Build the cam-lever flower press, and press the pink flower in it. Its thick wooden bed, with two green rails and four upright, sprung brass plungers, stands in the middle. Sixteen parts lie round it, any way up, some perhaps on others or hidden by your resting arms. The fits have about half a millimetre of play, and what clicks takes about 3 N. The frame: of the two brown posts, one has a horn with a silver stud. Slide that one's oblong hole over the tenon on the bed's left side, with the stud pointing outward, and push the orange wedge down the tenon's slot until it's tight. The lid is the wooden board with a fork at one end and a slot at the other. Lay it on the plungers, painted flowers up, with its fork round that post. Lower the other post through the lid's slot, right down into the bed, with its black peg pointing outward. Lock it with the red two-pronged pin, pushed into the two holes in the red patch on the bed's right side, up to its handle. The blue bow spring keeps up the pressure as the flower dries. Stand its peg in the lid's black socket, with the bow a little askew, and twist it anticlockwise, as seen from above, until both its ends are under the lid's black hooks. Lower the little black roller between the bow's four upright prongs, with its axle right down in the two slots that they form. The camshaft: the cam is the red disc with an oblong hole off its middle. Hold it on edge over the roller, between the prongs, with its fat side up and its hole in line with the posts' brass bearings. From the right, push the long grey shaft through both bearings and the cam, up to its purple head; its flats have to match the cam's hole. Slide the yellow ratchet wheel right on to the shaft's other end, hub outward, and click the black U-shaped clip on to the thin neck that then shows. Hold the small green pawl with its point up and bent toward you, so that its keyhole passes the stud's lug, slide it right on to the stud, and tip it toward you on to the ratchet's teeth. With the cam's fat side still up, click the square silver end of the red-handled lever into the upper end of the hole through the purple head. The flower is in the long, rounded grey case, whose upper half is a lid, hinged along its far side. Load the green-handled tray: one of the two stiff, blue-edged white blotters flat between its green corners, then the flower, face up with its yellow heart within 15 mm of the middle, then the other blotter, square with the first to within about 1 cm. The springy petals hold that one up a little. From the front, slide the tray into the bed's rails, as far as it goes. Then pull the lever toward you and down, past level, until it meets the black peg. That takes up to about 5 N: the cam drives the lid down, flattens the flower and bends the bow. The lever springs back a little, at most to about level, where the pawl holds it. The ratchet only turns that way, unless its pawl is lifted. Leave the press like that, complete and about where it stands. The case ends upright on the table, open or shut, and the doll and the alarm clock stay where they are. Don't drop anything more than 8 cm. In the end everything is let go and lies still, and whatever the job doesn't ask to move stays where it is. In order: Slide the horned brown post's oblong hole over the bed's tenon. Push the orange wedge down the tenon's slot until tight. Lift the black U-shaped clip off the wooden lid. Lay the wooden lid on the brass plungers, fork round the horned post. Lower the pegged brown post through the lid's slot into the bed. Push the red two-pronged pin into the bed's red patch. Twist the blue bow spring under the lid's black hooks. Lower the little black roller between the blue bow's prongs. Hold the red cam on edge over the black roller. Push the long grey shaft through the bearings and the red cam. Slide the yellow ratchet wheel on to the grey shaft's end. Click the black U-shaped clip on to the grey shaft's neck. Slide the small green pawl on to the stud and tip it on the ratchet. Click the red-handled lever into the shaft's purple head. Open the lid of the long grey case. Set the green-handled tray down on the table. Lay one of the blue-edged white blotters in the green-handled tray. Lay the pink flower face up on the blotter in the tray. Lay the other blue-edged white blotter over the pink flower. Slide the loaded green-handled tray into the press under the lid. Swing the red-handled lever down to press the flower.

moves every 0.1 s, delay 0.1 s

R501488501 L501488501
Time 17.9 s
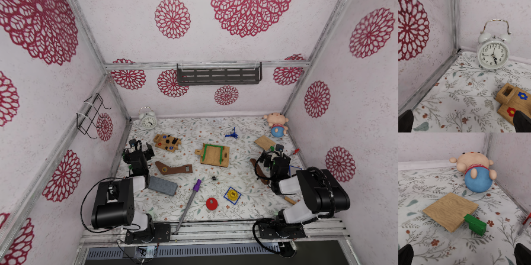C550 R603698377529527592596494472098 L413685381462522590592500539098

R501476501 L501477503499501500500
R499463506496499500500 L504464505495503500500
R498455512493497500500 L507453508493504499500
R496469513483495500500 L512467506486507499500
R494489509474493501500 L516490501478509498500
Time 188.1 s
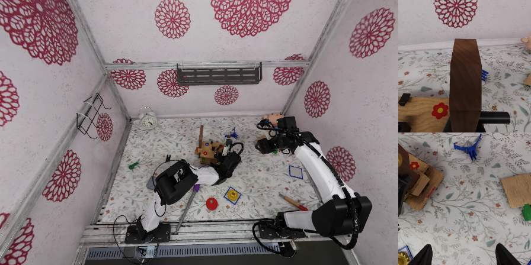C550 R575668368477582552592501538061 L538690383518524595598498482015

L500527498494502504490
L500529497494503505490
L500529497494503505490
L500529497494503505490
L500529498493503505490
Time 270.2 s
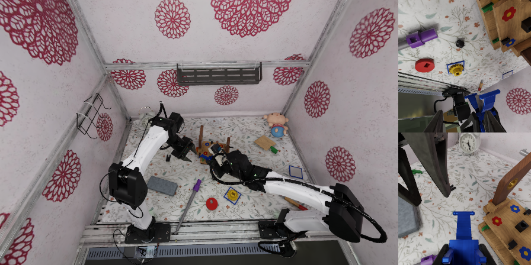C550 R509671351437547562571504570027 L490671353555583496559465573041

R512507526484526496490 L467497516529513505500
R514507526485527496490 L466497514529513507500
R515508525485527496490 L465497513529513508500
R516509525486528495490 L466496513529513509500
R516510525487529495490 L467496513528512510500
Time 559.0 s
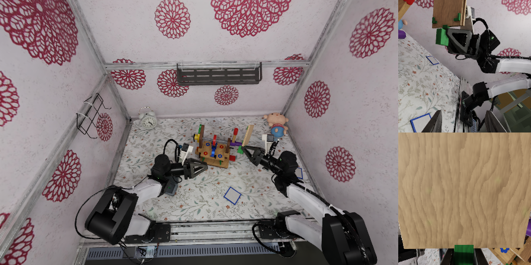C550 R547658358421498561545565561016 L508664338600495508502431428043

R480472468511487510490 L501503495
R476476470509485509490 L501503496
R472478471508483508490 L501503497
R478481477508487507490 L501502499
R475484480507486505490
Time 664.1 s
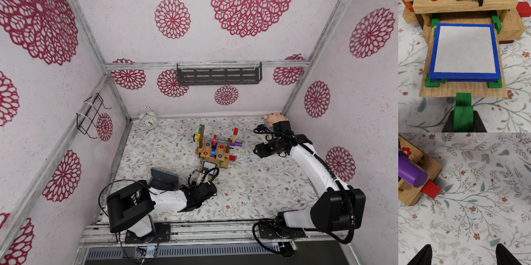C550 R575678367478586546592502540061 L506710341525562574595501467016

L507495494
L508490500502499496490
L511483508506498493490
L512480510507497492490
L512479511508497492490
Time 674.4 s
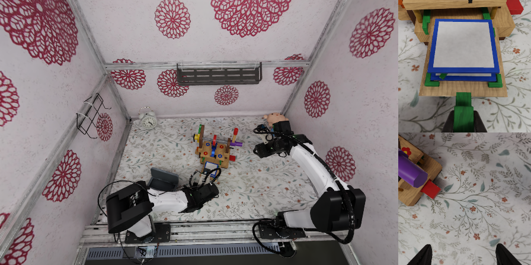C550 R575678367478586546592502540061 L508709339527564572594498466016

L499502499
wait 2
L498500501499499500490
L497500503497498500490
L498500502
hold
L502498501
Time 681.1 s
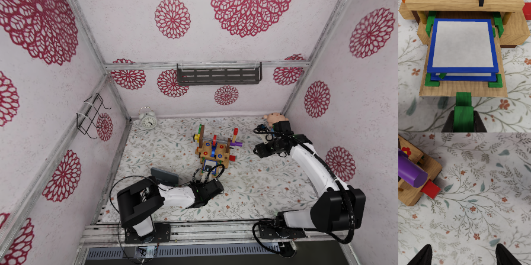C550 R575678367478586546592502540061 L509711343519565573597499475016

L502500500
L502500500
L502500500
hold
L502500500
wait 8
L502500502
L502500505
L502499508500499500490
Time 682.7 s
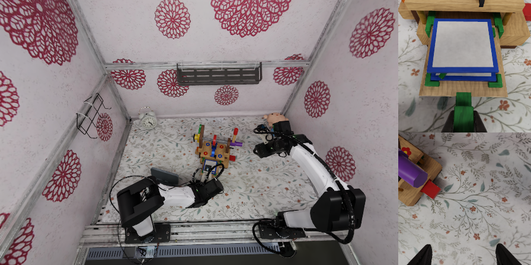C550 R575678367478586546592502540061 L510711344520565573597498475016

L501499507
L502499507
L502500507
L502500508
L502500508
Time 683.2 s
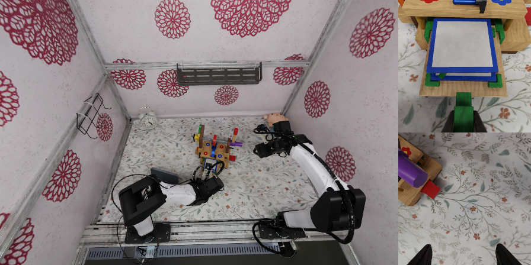C550 R575678367478586546592502540061 L510711347519565573597498476016

L502499508
L502500508
L503499509
L503499509500499500490
L503500508
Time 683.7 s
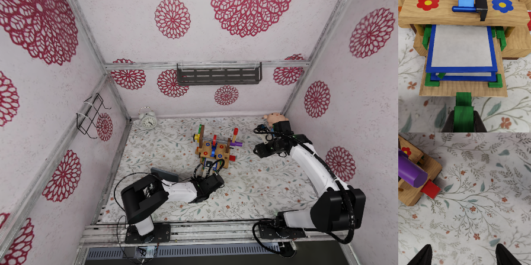C550 R575678367478586546592502540061 L511711350519566573597498476016

L503500508
L502500508
L502499508
L502500508
L502500509
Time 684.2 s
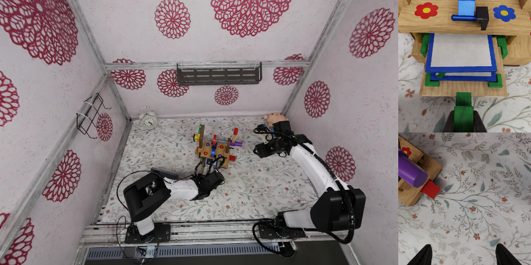C550 R575678367478586546592502540061 L512711352519566573597498477016

L502500508
L502499509
L502500509
L502500509
L502500509
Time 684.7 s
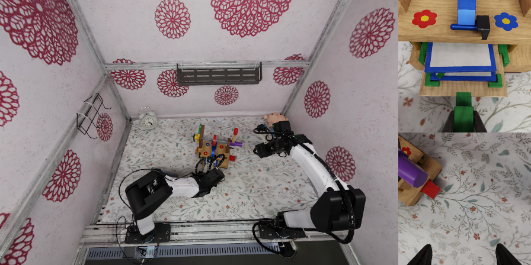C550 R575678367478586546592502540061 L513711356519566573597498477016

L502499509
L502499509
L502500509
L502500509
L502500509
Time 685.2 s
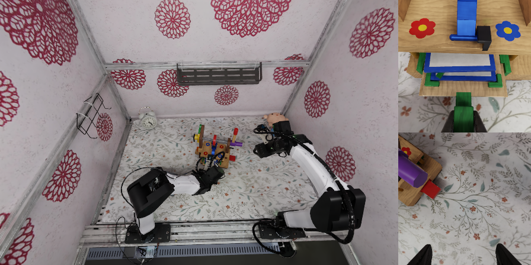C550 R575678367478586546592502540061 L513711359519566573597498477016

L502500509
L503499509
L502500509
L502500509
L502499509
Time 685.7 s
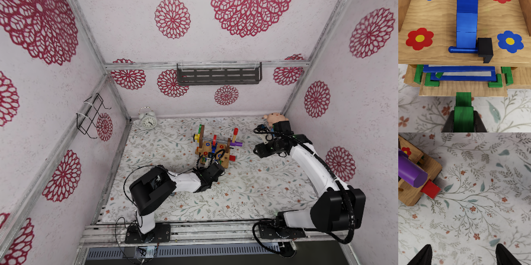C550 R575678367478586546592502540061 L514711362519566573597498477016

L502499509
L502500509
L502500509
L502499509
L502500509
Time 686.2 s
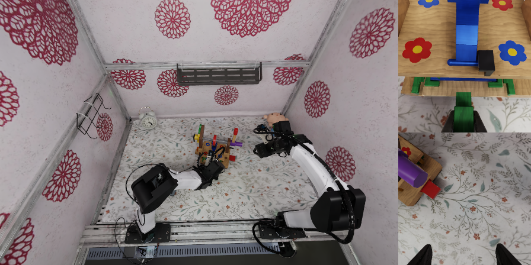C550 R575678367478586546592502540061 L515711365519566573597498477016

L502500509
L502500508
L502498509
L502497509501499500490
L502496508
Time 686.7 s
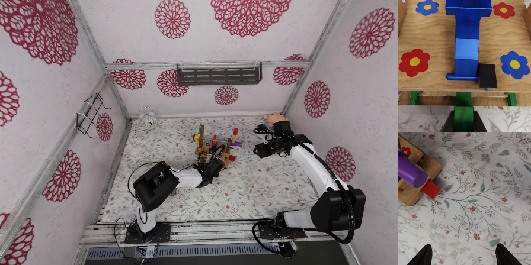C550 R575678367478586546592502540061 L516711367519566573597498477016

L501497505
L501497504
L501497503
L501497503
L501497503
L500497503
L500497502
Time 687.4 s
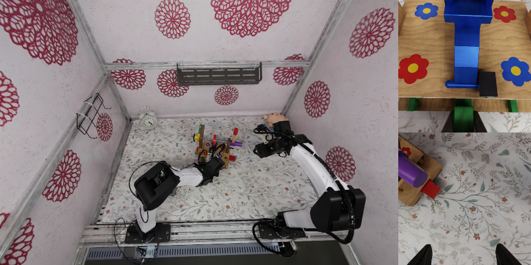C550 R575678367478586546592502540061 L516711368518566573597498477016

L501497502
L501497502
L500497502
L500497502
L500497502
L500497502
L500497502
L500497502
L500497502
L500497502
L500498502
L501498502
L501497502
L501498502
L500498502
L500498502
L501498502
L501498502
R491493500499503498500 L501499499
R482485501498507495500 L502501497500501500490
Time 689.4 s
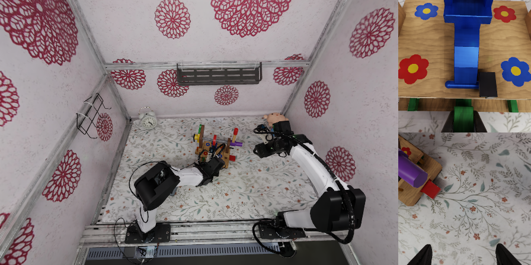C550 R575678367479586546592502539061 L516711368518566573597498477016

R474475502499511493500 L502501497500501500526
R471469502501515492500 L502501497500501500526
R478472499500518492500 L502501496499501500521
R482473496502520493500 L500508491496503502500
R484473494503521493500 L499512489494503503500
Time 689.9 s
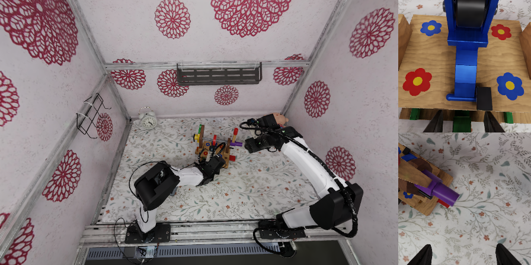C550 R560666368489586549595495531061 L517708370518562576598497479041

R483472492505521493500 L499512489494503503500
R482469493508521495500 L499511490495503502500
R483469494510522496500 L500509491496503501500
R488472495510520496500 L499507494497502501500
R487473499513522499500 L497497486
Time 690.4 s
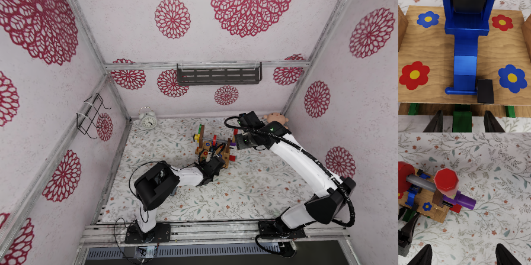C550 R548654365501581558598489514061 L516710369518565574597498478041

R485474502515523501500 L495486478
R488485514515525504500 L493476472
R491495526515525507500 L494465472
R503508534511523507484 L493472484502497497500
R507513537509519507484 L492484493502496499500
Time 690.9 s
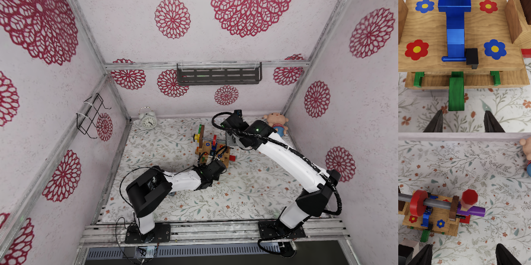C550 R540651369511574567599494490054 L516704359521567571596497473041

R509508527507513505491 L492497497501493497500
R506504516505508502500 L493501497501491495500
R502500508504505500500 L495501497502487489500
R501499506503504500500 L498499496503485484500
R502499505503503499500 L500498496504482480500
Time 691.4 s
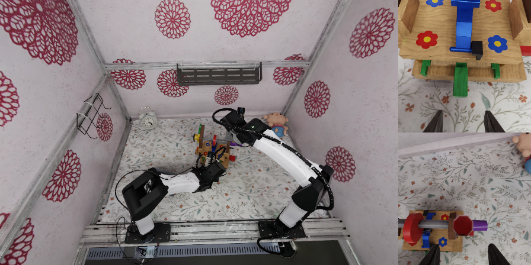C550 R542653376514572568598499480046 L514706356519567571598492481041

R502499505503503499500 L501496497505481477500
R502498504503502499500 L502494498505480475500
R501499502 L501495498505480474500
L500494498505480474500
L499494498505480474500
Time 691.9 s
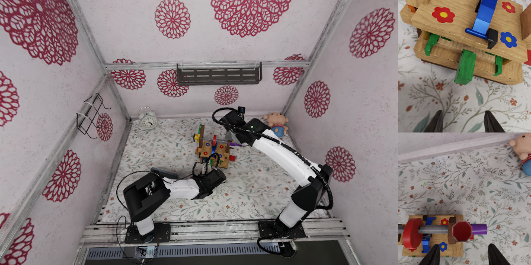C550 R543652377516570569597499478046 L514709353520562576595469500041

R500502499 L499494498505480474500
R499502499 L498494498504480473500
R499502499 L497495497504481473500
R499502499 L496496496504481473500
R499502499 L496496496503482473500
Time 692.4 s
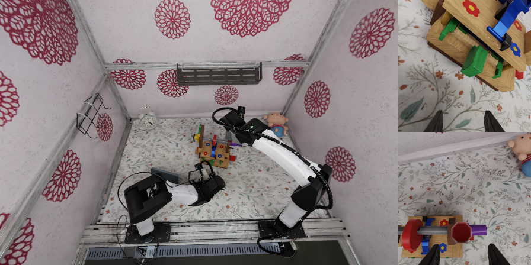C550 R543652377517570569597499477046 L514710349521555581581444517041

L496495496503482473500
L495495496503482473500
L495496496503483474500
L495495498503487480500
L495496499503487481500
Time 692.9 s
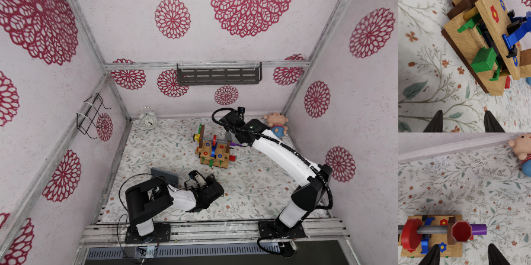C550 R543653377517570569597499478046 L513710346522549585559425528041

L494496498502487481500
L494497498502489483500
L494498498502490485500
L494497499502490485500
L495497499503492489500
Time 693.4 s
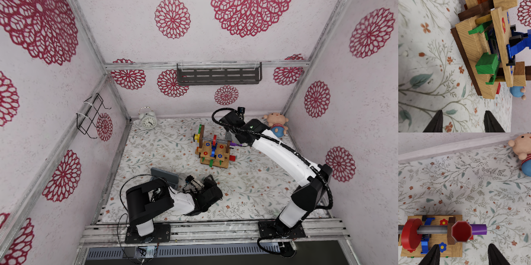C550 R543653377517570569597499478046 L512710344522545587542415533041

L496497500502494493500
L496498502502495496500
L496498502502496497500
L497498502502497498500
L496498502503497499500
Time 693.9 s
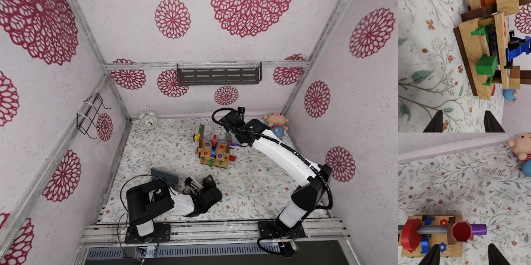C550 R543653377517570569597499478046 L511709344521543588535413534041

L497499502502497500500
L497500501
hold
hold
hold
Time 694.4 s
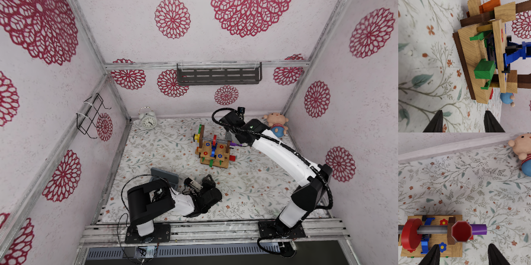C550 R543653377517570569597499478046 L510709345519541589534412534041

hold
R502505505
R503509509
R504511512
R503507511
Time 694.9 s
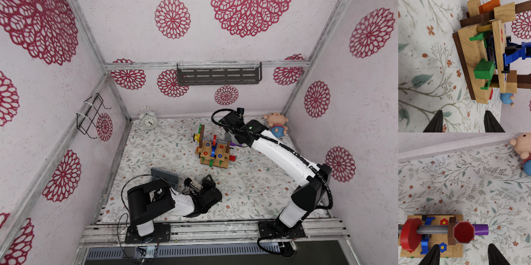C550 R542655378516571569598498478046 L510709345519541589534412534041

R504505511
R503504510
R504505509
R504506509
R504506509
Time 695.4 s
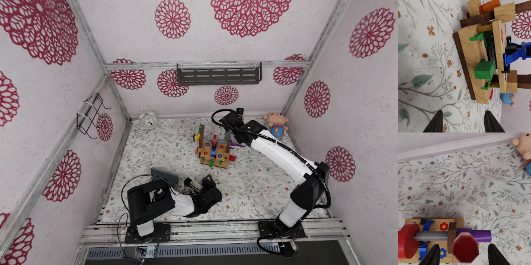C550 R543658381516570569598499478046 L510709345519542589535412534041

R503506509
R503503507
R503502505
R503500504
R503500503
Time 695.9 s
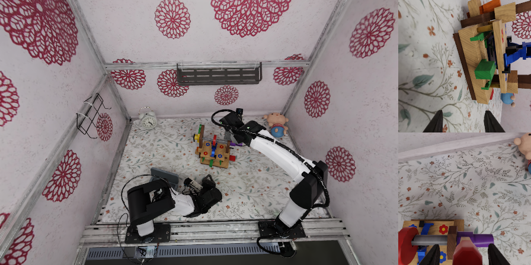C550 R543659382516570569598499479045 L510709344519542589535412534041

R504500503
R504500503
R503500502
R502500501
hold
